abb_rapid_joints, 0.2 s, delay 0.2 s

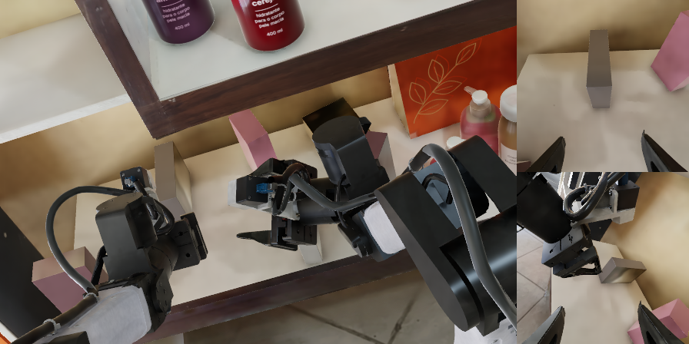R joints 21 84 28 35 -47 -43, 292 62 146, 34 91 -24, 86 -21 47, 66. L joints 1 65 21 10 -3 -1, 327 194 95, 83 6 -55, 7 -100 -1, 68. Camera -298 -117 850, 67 16 -73, -6 -96 -27
T_ROB_R: MoveAbsJ [20.7,83.8,28.5,34.8,-46.6,-43.4], vmax, fine, tool0;
T_ROB_R: g_MoveTo 66.3;
T_ROB_L: MoveAbsJ [0.8,64.8,20.9,10.0,-2.7,-1.2], vmax, fine, tool0;
T_ROB_L: g_MoveTo 68.3;

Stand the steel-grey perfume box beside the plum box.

T_ROB_R: MoveAbsJ [21.4,83.0,29.1,35.9,-45.8,-42.6], vmax, fine, tool0;
T_ROB_R: g_MoveTo 67.0;
T_ROB_L: MoveAbsJ [1.1,65.7,21.4,12.6,-2.6,-1.4], vmax, fine, tool0;
T_ROB_L: g_MoveTo 67.3;
